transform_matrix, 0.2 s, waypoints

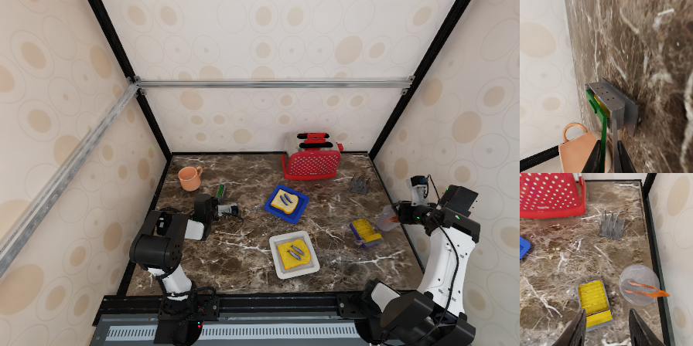R 257 -418 242, 71 -1 -71, -1 -100 0, 38. L 410 255 54, 86 -10 -51, -51 4 -86, 14. Camera -121 66 879, 64 -1 -77, -1 -100 0
right matrix: 0.706 -0.013 0.708 0.257 -0.012 -1.000 -0.007 -0.418 0.708 -0.004 -0.706 0.242; gripper: 0.038
left matrix: -0.107 -0.507 0.855 0.410 -0.994 0.040 -0.100 0.255 0.017 -0.861 -0.509 0.054; gripper: 0.014

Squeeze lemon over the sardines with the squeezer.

right matrix: 0.701 -0.014 0.713 0.258 -0.016 -1.000 -0.004 -0.418 0.713 -0.009 -0.701 0.241; gripper: 0.040
left matrix: -0.123 -0.477 0.870 0.411 -0.992 0.049 -0.114 0.251 0.012 -0.878 -0.479 0.061; gripper: 0.007
